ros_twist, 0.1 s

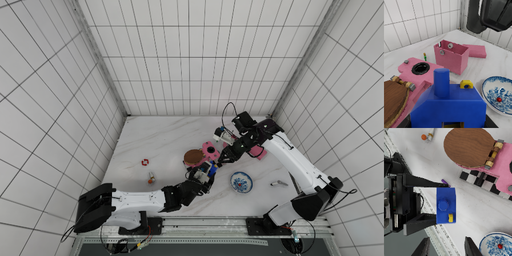R 220 -74 269, -6 57 -82, 71 -55 -44, 39. L 200 -18 188, 76 -58 -27, -61 -79 -2, 60. Camera -119 57 882, 64 1 -76, 0 -100 0

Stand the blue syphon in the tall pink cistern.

right_twist: {linear: {x: 0.000, y: 0.000, z: 0.000}, angular: {x: 0.00, y: 0.00, z: 0.00}}
right_gripper: {position: 0.039}
left_twist: {linear: {x: 0.000, y: -0.030, z: -0.003}, angular: {x: 0.09, y: -0.23, z: -0.11}}
left_gripper: {position: 0.018}
